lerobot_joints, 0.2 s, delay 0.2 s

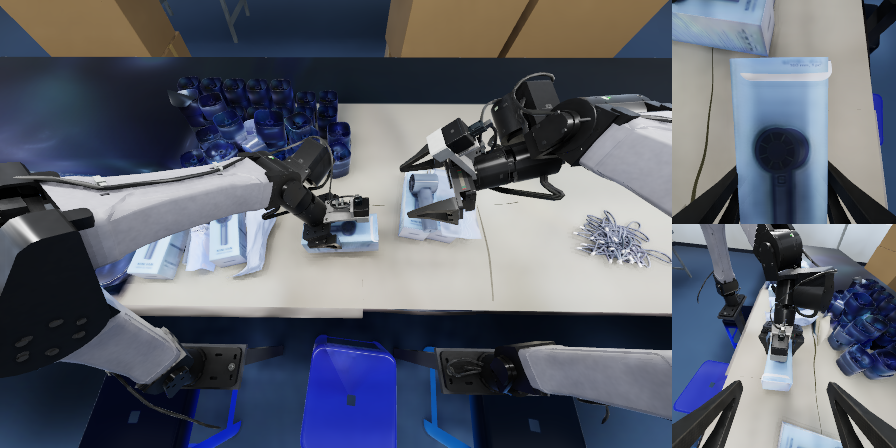R joints 7 89 76 -61 -61 -78, 290 -120 235, 1 89 -45, 100 3 7, 91. L joints -38 107 74 -39 26 50, 282 8 73, -3 -51 -86, -100 3 2, 70. Camera 51 7 555, 46 1 -89, 1 -100 -1
{"right_j1.pos": 7.4, "right_j2.pos": 89.2, "right_j3.pos": 76.3, "right_j4.pos": -61.5, "right_j5.pos": -61.0, "right_j6.pos": -78.1, "right_grip.pos": 99, "left_j1.pos": -37.5, "left_j2.pos": 106.6, "left_j3.pos": 74.4, "left_j4.pos": -38.6, "left_j5.pos": 25.8, "left_j6.pos": 49.7, "left_grip.pos": 76}

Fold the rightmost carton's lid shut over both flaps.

{"right_j1.pos": 5.5, "right_j2.pos": 90.4, "right_j3.pos": 76.3, "right_j4.pos": -66.3, "right_j5.pos": -58.4, "right_j6.pos": -79.1, "right_grip.pos": 100, "left_j1.pos": -37.3, "left_j2.pos": 108.3, "left_j3.pos": 71.4, "left_j4.pos": -35.5, "left_j5.pos": 22.0, "left_j6.pos": 49.0, "left_grip.pos": 73}
